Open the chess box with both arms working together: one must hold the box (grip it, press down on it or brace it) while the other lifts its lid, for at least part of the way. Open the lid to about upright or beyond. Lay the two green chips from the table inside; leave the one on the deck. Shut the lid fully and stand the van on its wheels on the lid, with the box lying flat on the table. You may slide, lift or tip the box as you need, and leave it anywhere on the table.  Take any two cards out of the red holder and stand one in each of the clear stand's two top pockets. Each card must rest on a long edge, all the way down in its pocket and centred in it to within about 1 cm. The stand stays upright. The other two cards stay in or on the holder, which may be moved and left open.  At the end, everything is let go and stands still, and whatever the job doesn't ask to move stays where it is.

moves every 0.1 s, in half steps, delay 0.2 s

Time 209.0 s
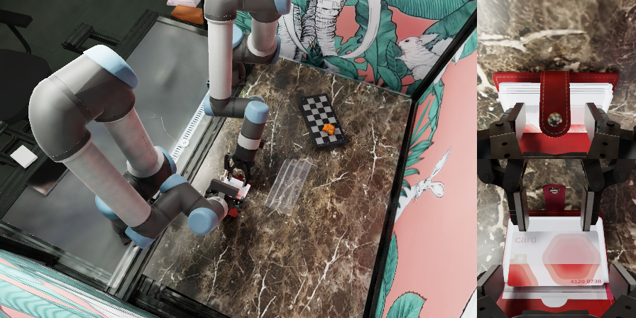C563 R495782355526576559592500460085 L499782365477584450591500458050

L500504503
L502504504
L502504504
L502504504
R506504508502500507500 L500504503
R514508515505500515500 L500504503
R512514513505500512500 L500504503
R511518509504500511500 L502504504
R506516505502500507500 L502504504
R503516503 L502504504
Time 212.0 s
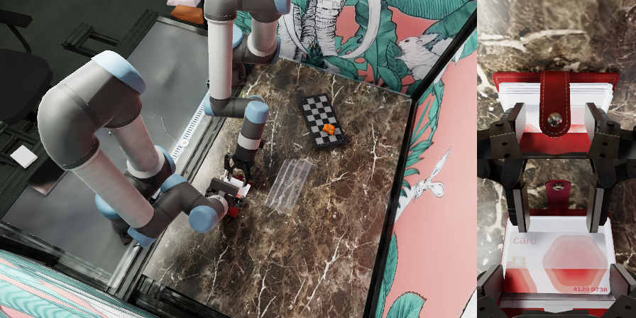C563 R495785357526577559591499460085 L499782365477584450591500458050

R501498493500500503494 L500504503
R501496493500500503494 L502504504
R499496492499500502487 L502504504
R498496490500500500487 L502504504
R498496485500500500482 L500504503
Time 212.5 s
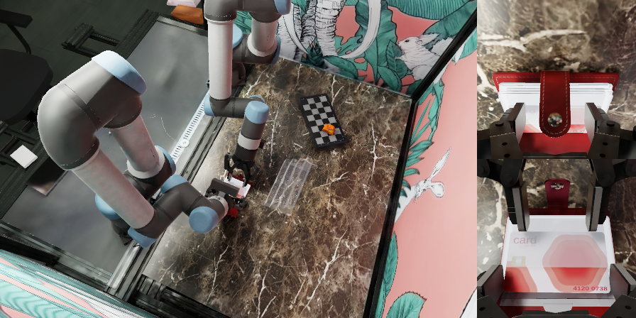C563 R495785357526576559592500460083 L499782365477584450591500458050

R494496479500500500482 L500504503
R491496471500500500482 L502504504
R486494464 L502504504
R488494463 L502504504
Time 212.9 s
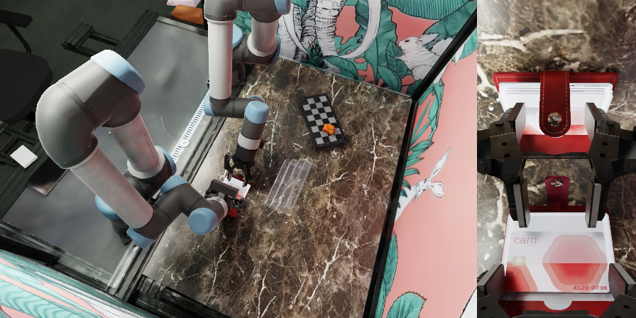C563 R494785356526576559592500460082 L499782365477583450591500458050

R486494458 L502504504
R484494457 L502504504
R486492456 L502504504
R487482460 L503498505
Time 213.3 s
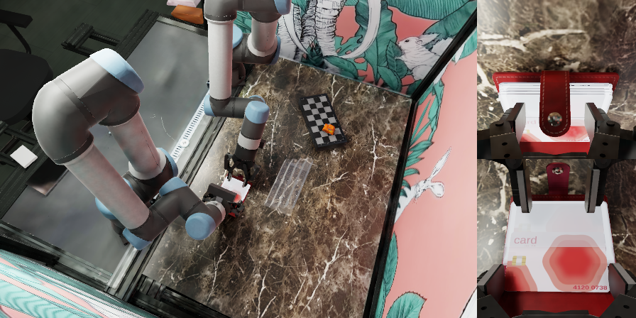C563 R492784352526576559592500460082 L499782365477583450591500458050

R489472467 L503492508
R492466472 L503488508
R497458482497500500490 L506486511
R503454487496498499490 L508484512
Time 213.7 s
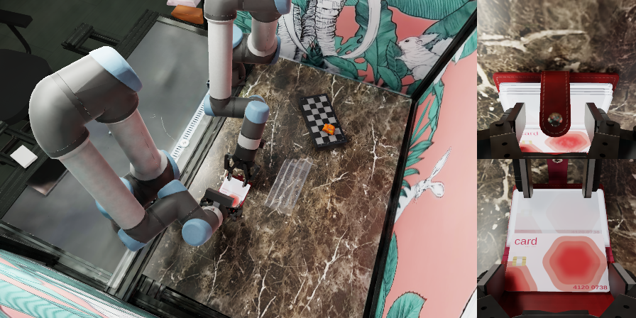C563 R491783347526576559592500460082 L499782366477584450591500458050

R507452492494496498490 L508484515
R510450495494496498490 L510484516
R510450498491494498490 L510484516
R510450498491494498490 L510484516
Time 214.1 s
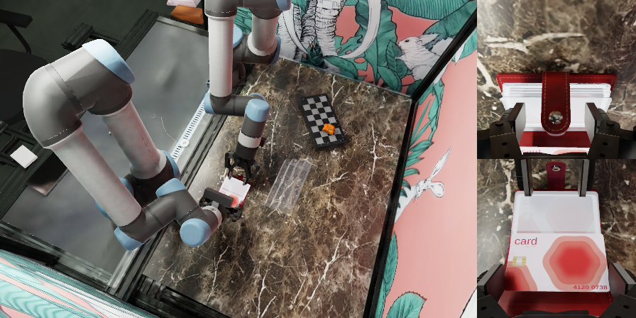C563 R491778346526577558592499460082 L500781367477584451591500458050

R511450499491494498490 L510484516
R510452501493494499490 L510486516
R510456501494494498490 L508488512
R510458501494494498490 L506490508
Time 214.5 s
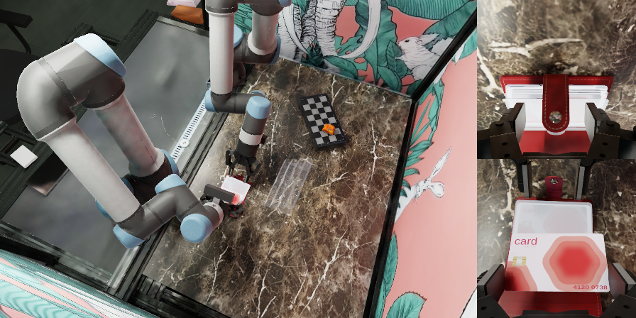C563 R492772345525579556593497462082 L501780369477584451591500458050

R510462501493494496490 L503492505
R510464501491494498490 L503494503
R510468501491494498490 L503496503
R508470499493494499490 L503496503
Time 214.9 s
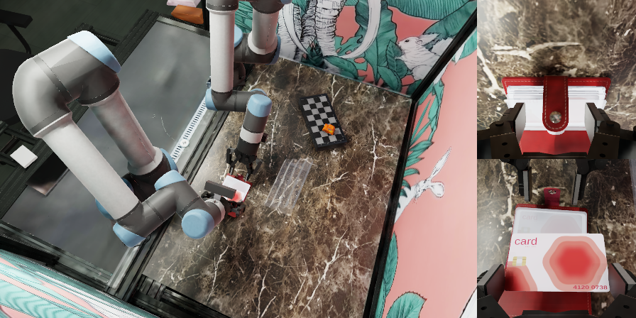C563 R493768345525580555593495465082 L501779370477584451591500458050

R508474499494494498490 L502496501
R507476501496494499490
R507478501496496499490
R507480501
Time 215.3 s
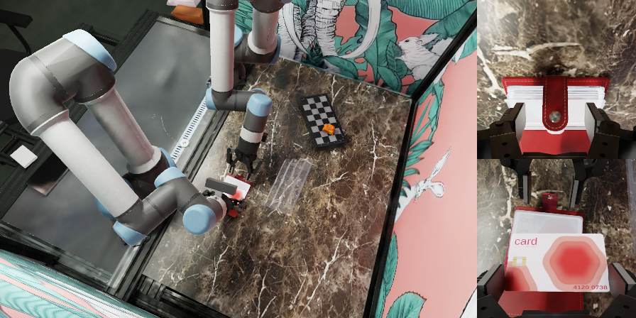C563 R494764345525581553594493467082 L501779370477584451591500458050

R504482501496496499490
R504482501
R504484501
R504486501
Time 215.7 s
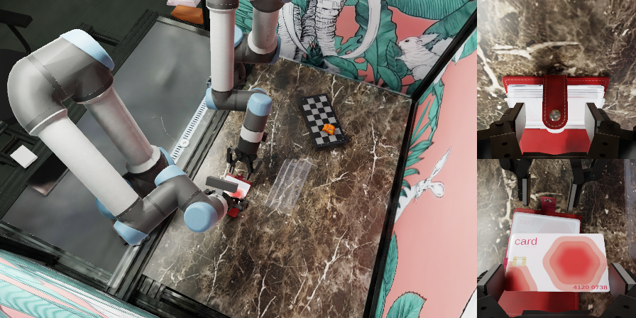C563 R495762345524582552595492469082 L502778370477584450591500459050

R504486501497498500490
R503488500
R503488500497498500490
R503488500
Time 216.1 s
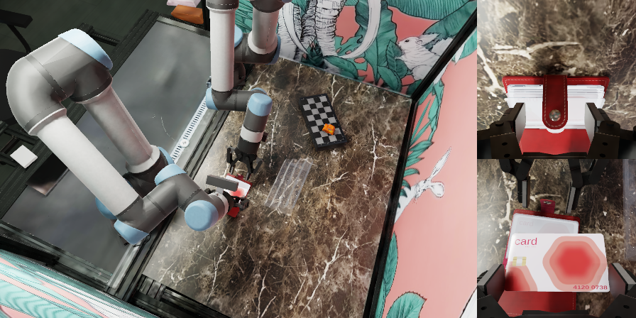C563 R495761346524582552595491469082 L502778370477584450591500459050

R503488500497498500490
R503488500
R503488500497498500490
R504488501
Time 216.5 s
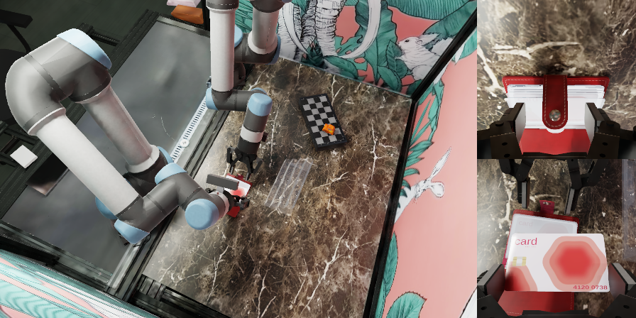C563 R495760345524583551595491470082 L502778370477584450591500459050

R504488501497498500490
R504488501498498499490
R502490501
R502492501
